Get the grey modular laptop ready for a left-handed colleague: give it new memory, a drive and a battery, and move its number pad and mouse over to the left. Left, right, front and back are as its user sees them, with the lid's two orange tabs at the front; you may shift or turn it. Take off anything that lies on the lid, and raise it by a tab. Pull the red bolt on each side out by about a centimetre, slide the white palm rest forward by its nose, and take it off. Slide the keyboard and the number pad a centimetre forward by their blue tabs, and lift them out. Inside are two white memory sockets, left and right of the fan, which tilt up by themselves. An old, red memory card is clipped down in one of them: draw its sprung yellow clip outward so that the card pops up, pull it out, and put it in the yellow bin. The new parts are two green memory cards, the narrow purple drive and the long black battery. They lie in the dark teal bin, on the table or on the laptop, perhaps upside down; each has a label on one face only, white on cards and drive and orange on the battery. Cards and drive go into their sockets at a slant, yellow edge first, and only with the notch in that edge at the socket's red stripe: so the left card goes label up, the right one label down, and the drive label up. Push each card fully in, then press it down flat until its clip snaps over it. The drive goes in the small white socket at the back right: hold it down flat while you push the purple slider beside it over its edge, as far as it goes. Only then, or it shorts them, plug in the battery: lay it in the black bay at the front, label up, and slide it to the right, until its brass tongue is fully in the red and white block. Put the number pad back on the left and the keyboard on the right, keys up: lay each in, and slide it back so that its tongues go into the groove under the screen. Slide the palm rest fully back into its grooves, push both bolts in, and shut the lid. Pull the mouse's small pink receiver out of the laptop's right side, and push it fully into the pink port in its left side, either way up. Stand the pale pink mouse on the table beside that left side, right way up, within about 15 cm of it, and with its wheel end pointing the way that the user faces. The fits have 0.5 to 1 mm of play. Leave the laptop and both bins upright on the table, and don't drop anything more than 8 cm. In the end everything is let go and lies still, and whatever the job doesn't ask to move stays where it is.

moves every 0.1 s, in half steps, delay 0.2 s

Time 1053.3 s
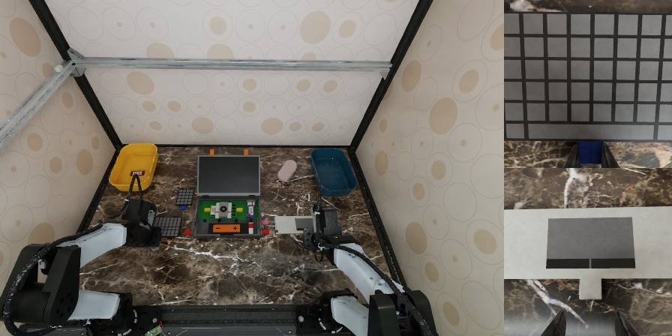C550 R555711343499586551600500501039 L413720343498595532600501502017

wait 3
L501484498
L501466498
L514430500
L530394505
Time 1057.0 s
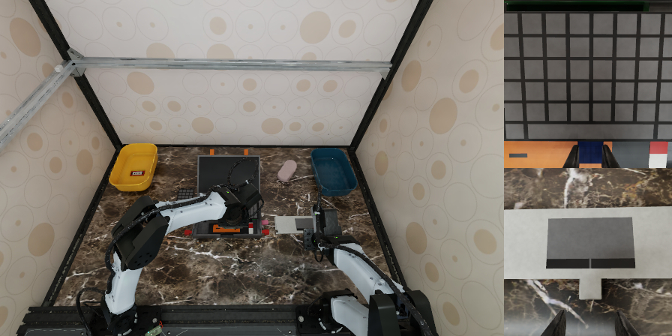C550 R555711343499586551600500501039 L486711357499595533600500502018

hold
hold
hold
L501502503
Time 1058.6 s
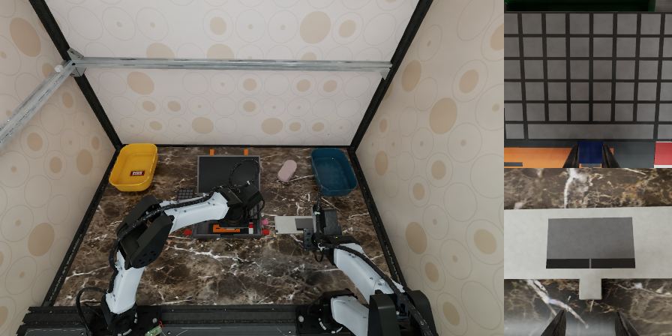C550 R555711343499586551600500501039 L487713358498595532600502502018

L501500506
L499500504
hold
hold
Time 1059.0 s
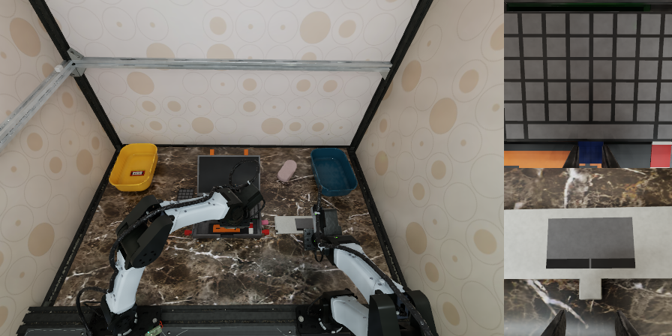C550 R555711343499586551600500501039 L487713358498594533600501503018

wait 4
L500504500
L502508501
L502510504
L504510505
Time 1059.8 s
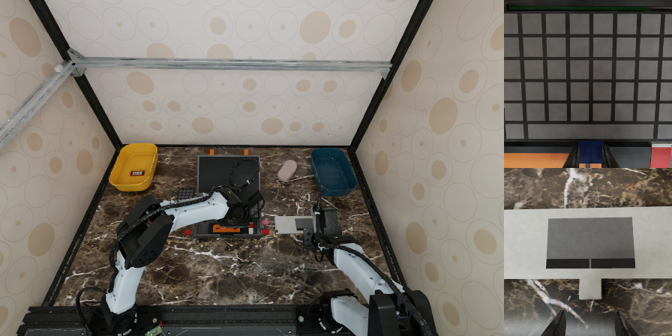C550 R555711343499586551600500501039 L487713359498594533600501503018

L504510505
L505514503501500498490
L503514509
L505516515
L503516521504500498490
L504516527
L501512524
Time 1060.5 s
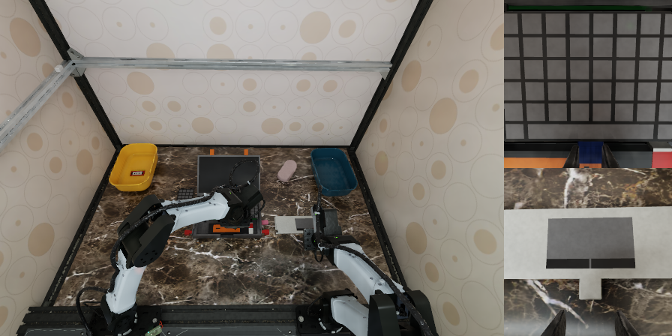C550 R555711343499586551600500501039 L488714360499594534600500503018

L500508519
L498506521
L497504527
L497506527
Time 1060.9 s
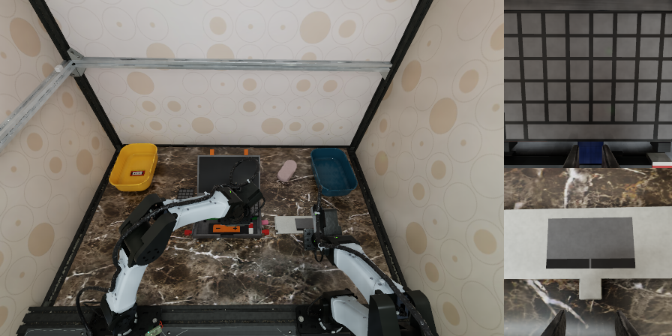C550 R555711343499586551600500501039 L488714361498594535600501503018

L498506525
L498508525
L498508525
L498508525
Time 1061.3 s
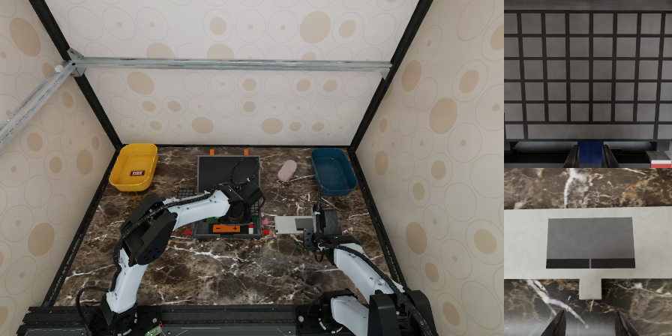C550 R555711343499586551600500501039 L488714361498594533600501503018

L497508527
L497508527
L498508525
L497508515
L498508503
L498508503503500499515
L497508505503500499515
L497508505503500499512
L494510498
L494510498
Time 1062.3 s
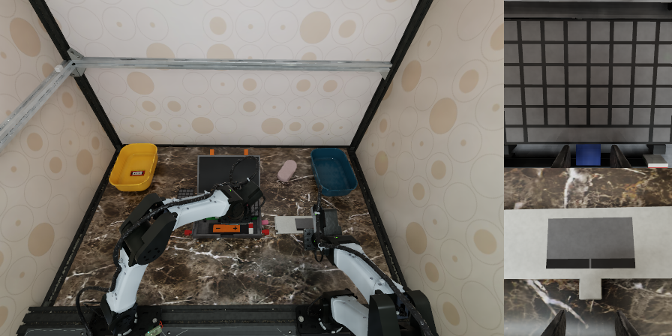C550 R555711343499586551600500501039 L488714362499594535600500503031

L494510498
L494510498
L495506497
L496486495
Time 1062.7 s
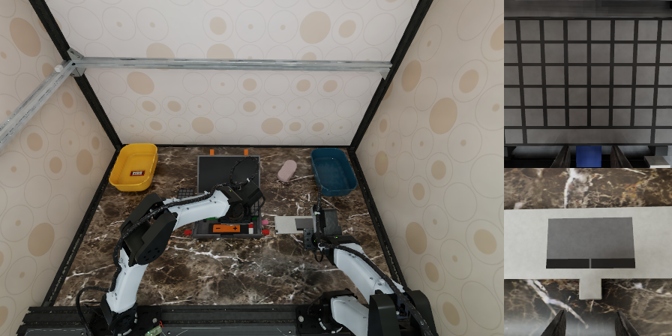C550 R555711343499586551600500501039 L488715362499594535600500503031

L498464492
L495448489
L493432488
L458434501
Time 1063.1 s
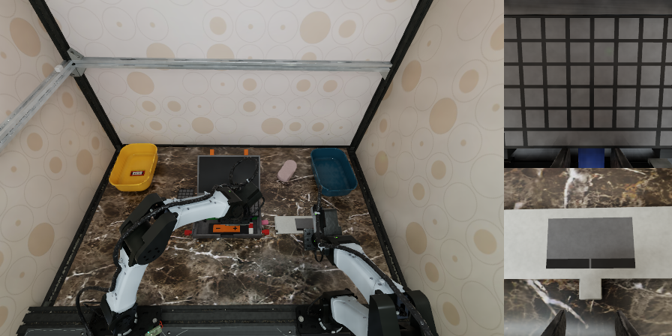C550 R555711343499586551600500501039 L487715362498594535600501503031

L422440513499498497500
L376454524496500499500
L356472525490502501500
L358480524489508498500
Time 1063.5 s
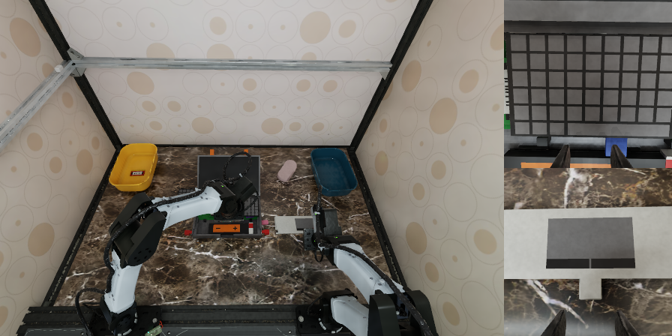C550 R555711343499586551600500501039 L475709365496593535600502506031

L366482522492512495500
L376484521494514491500
L384486524497516491500
L411502518498518492500
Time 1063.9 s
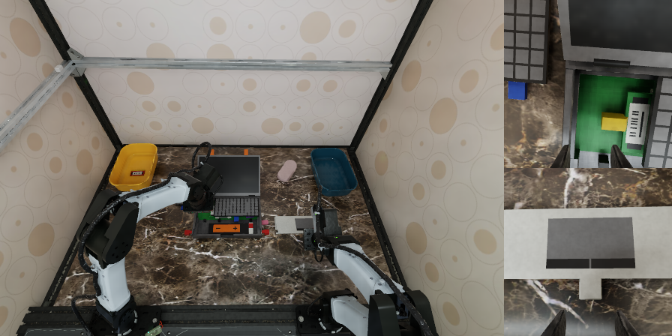C550 R555711343499586551600500501039 L447708371492595530599505511031

L438514514498518492500
L480510506499518490500
L511498502502516489500
L526492498502514489500
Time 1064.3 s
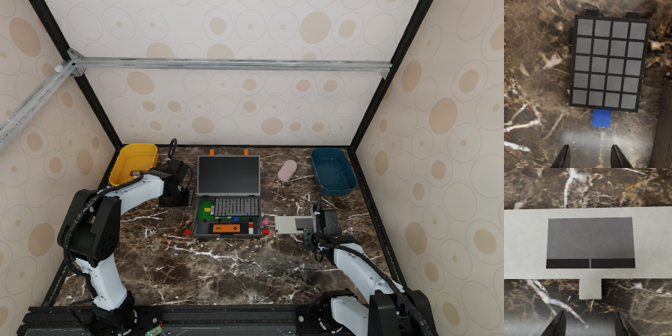C550 R555711343499586551600500501039 L429711375492595529599505509031

L525492495499510490500
L523490494498508492500
L523490494498506492500
L520490494500506493500
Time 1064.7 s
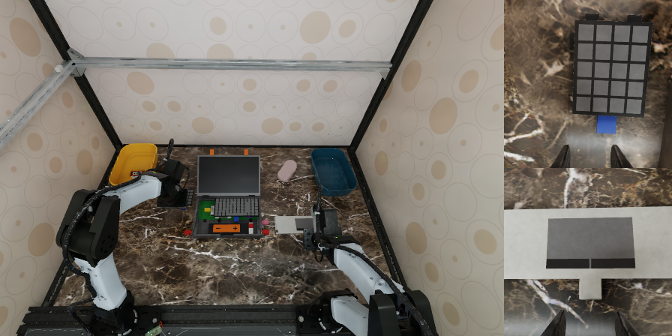C550 R555711343499586551600500501039 L430712375495595530600504506031

L515488495501504496500
L509490497
L502492497
L499496497
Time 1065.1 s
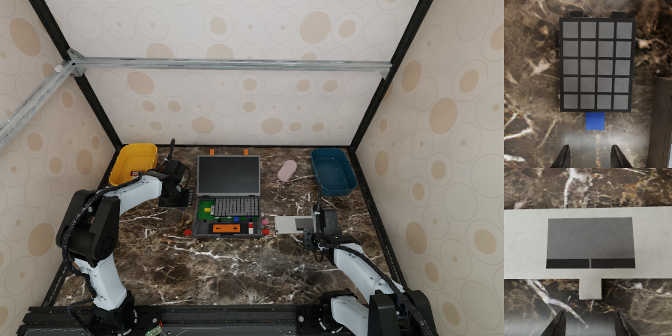C550 R555711343499586551600500501039 L433711375498595530600501503031

hold
hold
hold
hold
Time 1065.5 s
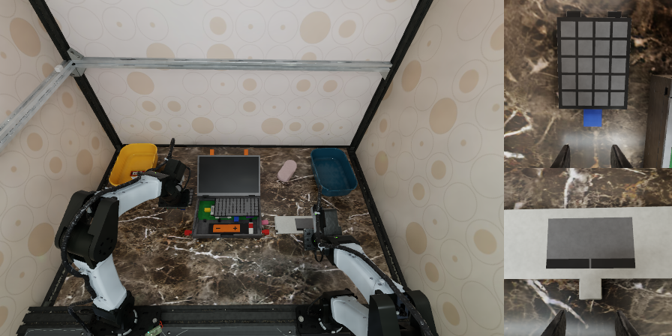C550 R555711343499586551600500501039 L433711374498595530600501503031

hold
L501522506
L504544512503502499500
L504554512
L503560509
L502558508
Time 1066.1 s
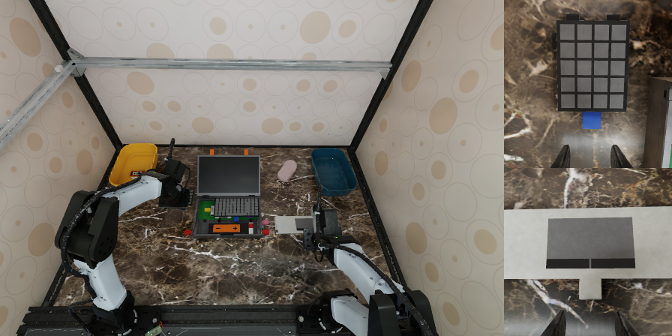C550 R555711343499586551600500501039 L433712375499595532600500503031

L502550508
L501540506
L500534500
L498530499
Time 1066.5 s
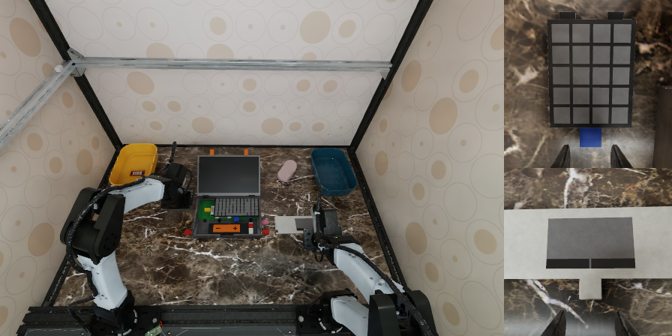C550 R555711343499586551600500501039 L433716377499595532600500503031

L498528496
L498528496
L499530494
L498526496
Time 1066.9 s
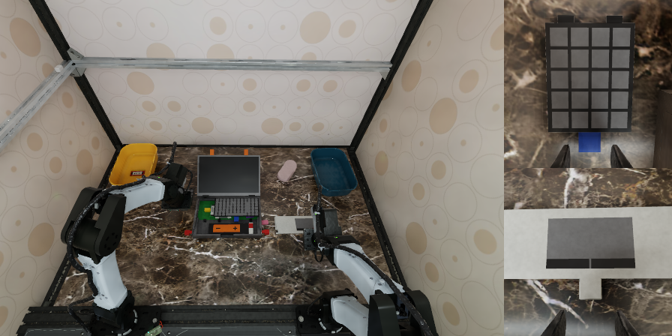C550 R555711343499586551600500501039 L434716377499594533600500503031

L498516496
L500504500
hold
hold
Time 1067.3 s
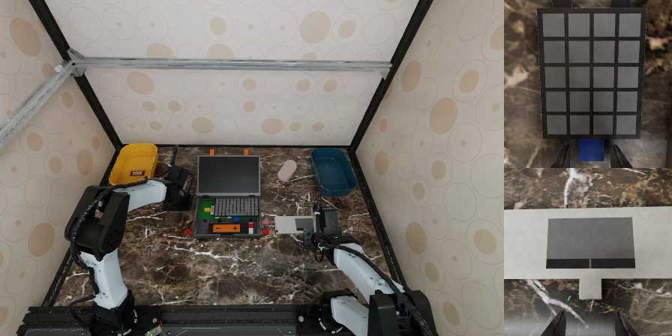C550 R555711343499586551600500501039 L433720376499595531600501502031

hold
L498500499500500500476
L498502499500500500476
L500500500500500500489
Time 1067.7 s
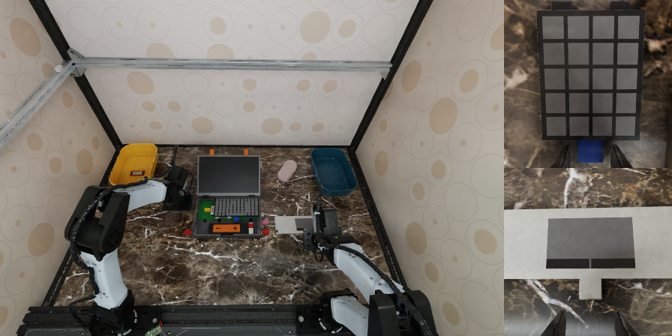C550 R555711343499586551600500501039 L433720376499595531600501502019

L500500500500500500492
L500500500500500500492
L500500500500500500492
hold
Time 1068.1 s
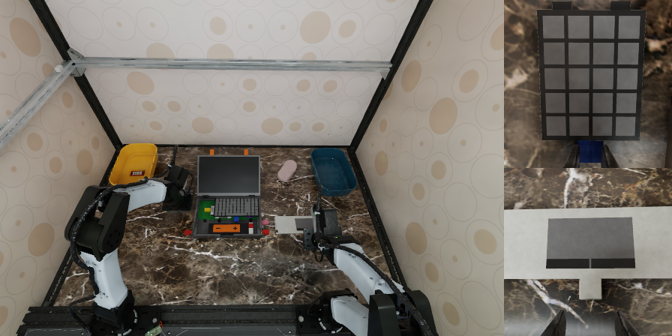C550 R555711343499586551600500501039 L433720376499595531600501502017

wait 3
L498484499
L499466497
L493446467499500502490
L486428434497498505490
L504408400499498509490
L525402378500498514490
L568426394502496518490
L593454417501492520490
